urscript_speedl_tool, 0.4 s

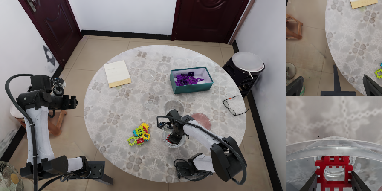R 175 932 309, -6 100 2, 49 1 87, 50. L -397 661 401, 1 88 47, 100 -3 4, 92. Camera 980, -1 83 56, 100 2 0

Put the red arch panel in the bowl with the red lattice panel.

speedl(in_tool([0.031, 0.013, -0.058, -0.09, 0.15, -0.01]), a=5) # right
rq_move(73) # right
speedl(in_tool([0.000, 0.000, 0.000, 0.00, 0.00, 0.00]), a=5) # left
rq_move(0) # left
